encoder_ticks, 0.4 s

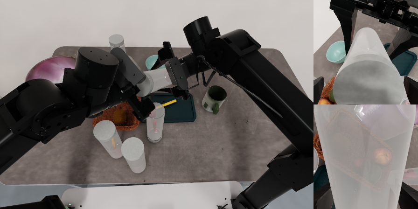R joints 29 102 109 -61 -31 -86, 356 -20 295, 20 70 -69, 76 33 55, 62. L joints -47 78 88 -42 -8 19, 297 31 346, 66 -51 -56, -74 -59 -33, 86. Camera 12 8 700, 53 -4 -85, -5 -100 2
2380,3206,3292,1358,1700,1070,62,1516,2940,3044,1570,1962,2266,86

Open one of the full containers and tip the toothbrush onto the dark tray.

2377,3207,3294,1366,1712,1069,20,1545,2908,2888,1822,2028,2265,88
